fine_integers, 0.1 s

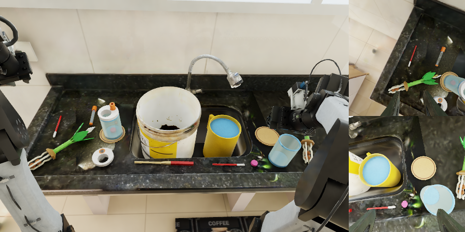R 330 -377 207, 60 -1 -80, -16 -98 -11, 85. L 424 431 300, 44 20 -88, 43 -91 0, 34. Camera -120 6 702, 70 -6 -71, -4 -100 4
33006,-37703,20724,-29170,2843,-9669,8544,42439,43060,30020,-28729,-6426,-7413,3358

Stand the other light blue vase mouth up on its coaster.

31927,-41902,20002,-30217,4149,-8859,9062,42326,43290,30035,-28642,-6536,-7403,3392
